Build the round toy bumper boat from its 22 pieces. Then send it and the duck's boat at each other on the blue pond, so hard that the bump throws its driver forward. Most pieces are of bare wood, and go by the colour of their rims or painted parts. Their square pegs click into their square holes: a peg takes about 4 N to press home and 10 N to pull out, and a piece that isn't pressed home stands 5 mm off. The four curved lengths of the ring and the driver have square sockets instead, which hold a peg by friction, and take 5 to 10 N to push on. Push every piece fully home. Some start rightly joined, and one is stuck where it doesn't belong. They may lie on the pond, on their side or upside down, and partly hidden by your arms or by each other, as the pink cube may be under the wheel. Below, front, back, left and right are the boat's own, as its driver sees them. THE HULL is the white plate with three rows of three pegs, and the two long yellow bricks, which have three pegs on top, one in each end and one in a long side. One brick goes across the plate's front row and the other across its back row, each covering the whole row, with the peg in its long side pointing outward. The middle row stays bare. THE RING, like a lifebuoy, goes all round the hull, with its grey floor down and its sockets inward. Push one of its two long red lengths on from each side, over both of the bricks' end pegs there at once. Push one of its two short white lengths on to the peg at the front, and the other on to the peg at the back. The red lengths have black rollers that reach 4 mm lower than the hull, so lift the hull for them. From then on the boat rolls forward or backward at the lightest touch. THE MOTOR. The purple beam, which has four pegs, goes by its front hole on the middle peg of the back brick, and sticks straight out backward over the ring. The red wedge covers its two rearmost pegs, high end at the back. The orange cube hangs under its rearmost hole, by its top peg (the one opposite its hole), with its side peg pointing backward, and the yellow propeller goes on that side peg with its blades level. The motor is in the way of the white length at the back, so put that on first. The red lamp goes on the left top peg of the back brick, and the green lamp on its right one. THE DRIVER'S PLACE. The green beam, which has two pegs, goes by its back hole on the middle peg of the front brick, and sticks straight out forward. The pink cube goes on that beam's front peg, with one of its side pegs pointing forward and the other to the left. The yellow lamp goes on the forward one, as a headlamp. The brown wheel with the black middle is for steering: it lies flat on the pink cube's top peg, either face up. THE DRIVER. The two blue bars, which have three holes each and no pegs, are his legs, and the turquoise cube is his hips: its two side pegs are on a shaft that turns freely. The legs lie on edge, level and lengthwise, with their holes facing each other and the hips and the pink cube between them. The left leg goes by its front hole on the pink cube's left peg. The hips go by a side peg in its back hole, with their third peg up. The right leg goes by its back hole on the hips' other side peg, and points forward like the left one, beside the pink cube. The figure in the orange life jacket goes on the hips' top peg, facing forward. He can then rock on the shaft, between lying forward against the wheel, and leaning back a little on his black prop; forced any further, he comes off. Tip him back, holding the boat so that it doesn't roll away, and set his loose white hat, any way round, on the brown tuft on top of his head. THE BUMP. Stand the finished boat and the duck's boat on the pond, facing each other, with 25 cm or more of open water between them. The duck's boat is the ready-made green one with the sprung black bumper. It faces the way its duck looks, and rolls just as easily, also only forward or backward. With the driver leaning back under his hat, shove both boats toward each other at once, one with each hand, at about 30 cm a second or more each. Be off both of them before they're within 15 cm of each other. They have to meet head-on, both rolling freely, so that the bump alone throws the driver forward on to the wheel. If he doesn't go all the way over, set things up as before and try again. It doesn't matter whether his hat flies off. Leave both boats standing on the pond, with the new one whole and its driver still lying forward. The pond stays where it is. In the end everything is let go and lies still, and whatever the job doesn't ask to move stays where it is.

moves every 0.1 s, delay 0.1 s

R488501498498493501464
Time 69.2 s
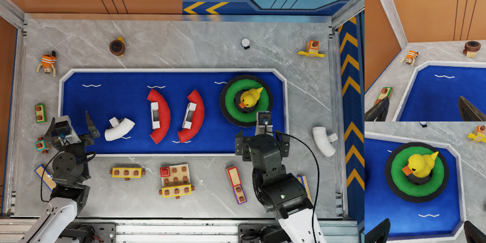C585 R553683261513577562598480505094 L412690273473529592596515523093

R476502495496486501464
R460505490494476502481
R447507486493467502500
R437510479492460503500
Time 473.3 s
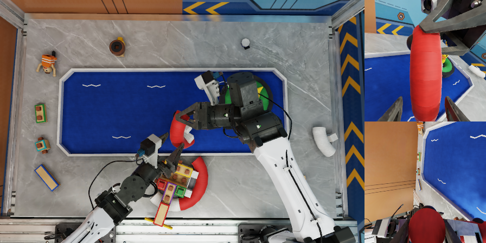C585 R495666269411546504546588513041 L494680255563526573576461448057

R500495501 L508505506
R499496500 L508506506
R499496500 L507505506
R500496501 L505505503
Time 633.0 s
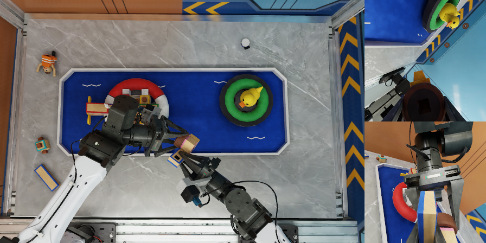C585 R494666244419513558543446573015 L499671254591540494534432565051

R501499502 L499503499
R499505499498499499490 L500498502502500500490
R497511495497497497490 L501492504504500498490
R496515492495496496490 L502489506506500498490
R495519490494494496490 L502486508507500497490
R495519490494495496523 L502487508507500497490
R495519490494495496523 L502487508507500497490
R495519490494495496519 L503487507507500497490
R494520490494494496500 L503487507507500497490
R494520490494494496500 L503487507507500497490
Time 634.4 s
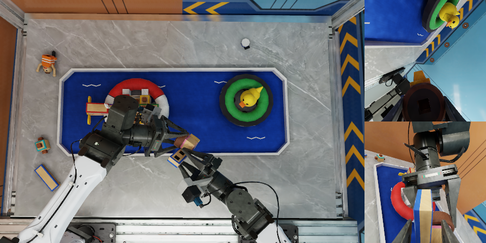C585 R496666243420512559544445571037 L499671254591540494534432565051

R501512459488489497500 L502487508507500497490
R485508453482486496515 L503487507506500497490
R472509449477484495515 L503487507506500497490
R461524445472483485508 L496488514506500497490
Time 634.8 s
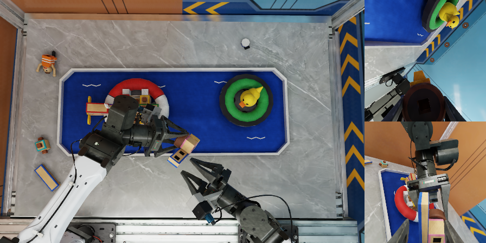C585 R496659233416511554541448575051 L499671254591540494534432565051

R458535444471484477500 L488488521505500497490
R461558447476486462500 L481490529507501497490
R466579451482488450500 L476496533507501499490
R476592465491492442500 L479508529517507502490
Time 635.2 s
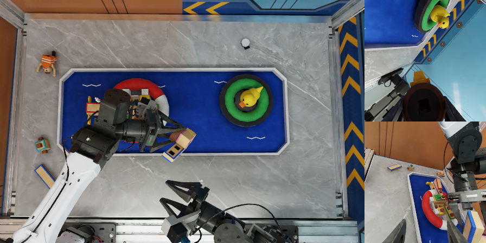C585 R483659220413530539523454586052 L495666259592538497532427561051

R485592476498494439500 L483515524526512505490
R492582492504497442500 L488514519538518506490
R494572501508499446500 L490513518545522507490
R495561511510502452500 L489513518549525507490
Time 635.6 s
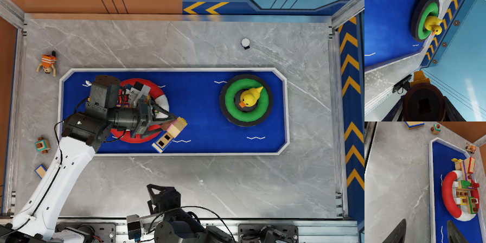C585 R472681218441571539493448585052 L489668266591542496541414532051

R494554517510504457500 L487515520551526508490
R493547529510510463500 L485517519551528509490
R493542538509515468500 L484519517551529509490
R492537543509518475500 L484519516551530509490
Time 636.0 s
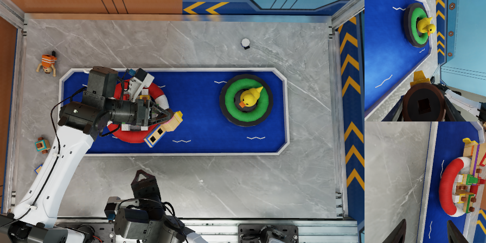C585 R465690227466578552484441579052 L487669269588547495545412484051

R493534544509521480500 L484519514550531509490
R499530542508522486500 L483519514550533509490
R501528536507521489500 L483519514549534508490
R506528524504515491500 L482519512548535508490
